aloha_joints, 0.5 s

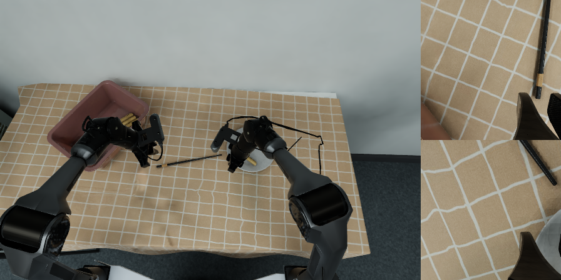R joints 20 117 -84 13 60 -49, 361 -115 48, -4 20 -98, 90 -43 -12, 29. L joints -11 105 -78 -20 55 70, 379 144 106, 16 -32 -93, -96 -29 -6, 21. Camera 66 -38 874, 41 0 -91, 0 -100 0
[-0.195, 1.835, -1.356, -0.351, 0.958, 1.220, 0.21, 0.351, 2.046, -1.458, 0.230, 1.041, -0.858, 0.29]

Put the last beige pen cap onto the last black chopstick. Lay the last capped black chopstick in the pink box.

[-0.347, 1.958, -1.312, -0.385, 0.837, 1.196, 0.22, 0.184, 1.985, -1.388, 0.191, 1.079, -0.713, 0.30]
